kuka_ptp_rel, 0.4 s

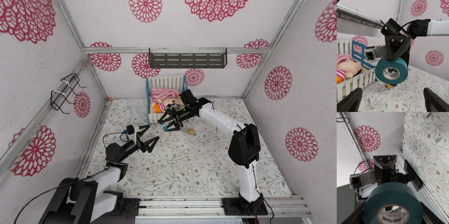R joints 31 125 113 -50 -72 40, 326 82 236, -37 89 -28, -5 -32 -95, 71. L joints -8 74 13 72 45 -20, 285 139 233, 58 -80 14, -81 -55 19, 92. Camera -57 52 804, 64 1 -77, 0 -100 -1

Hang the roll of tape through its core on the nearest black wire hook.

R: PTP_REL {A1 0.04, A2 -0.26, A3 -0.45, A4 0.91, A5 0.31, A6 0.66}
R: GRIP(29.8)
L: PTP_REL {A1 -0.06, A2 -0.33, A3 -0.08, A4 -0.48, A5 -0.04, A6 -0.03}
